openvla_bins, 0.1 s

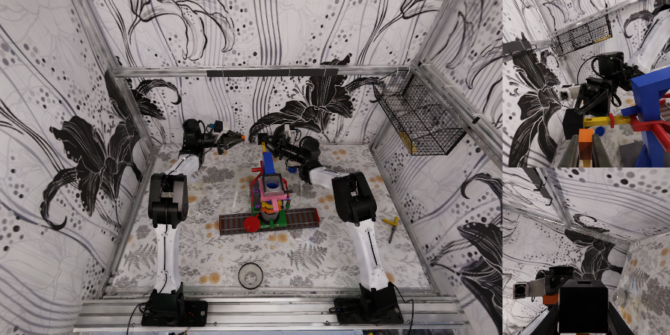R 61 -108 971, -90 -41 15, -2 38 92, 40. L -39 -111 904, 100 -8 5, 9 94 -34, 12. Camera 897, -1 -64 -77

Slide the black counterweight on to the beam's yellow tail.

128 129 128 128 128 128 0 128 128 128 128 128 128 0
